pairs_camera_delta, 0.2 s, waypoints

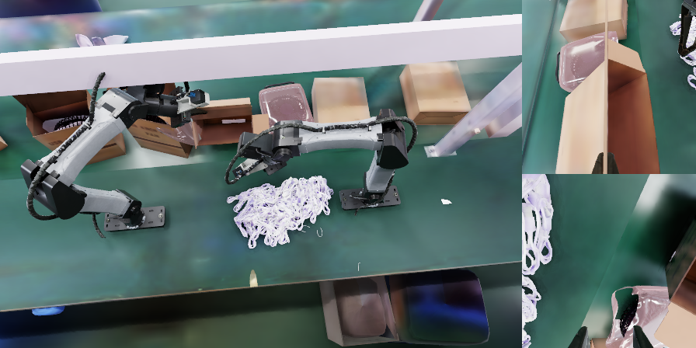R 8 -51 971, -19 3 98, -50 -87 -7, 33. L -168 -182 906, 74 -1 67, 9 99 -9, 2. Camera 1048, -1 -39 -92

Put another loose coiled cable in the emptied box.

R: position x=+37 y=+28 z=+5 rotation rx=-8.7 ry=+3.2 rz=-12.1 grip=+1 | L: position x=+0 y=+0 z=+0 grip=-2
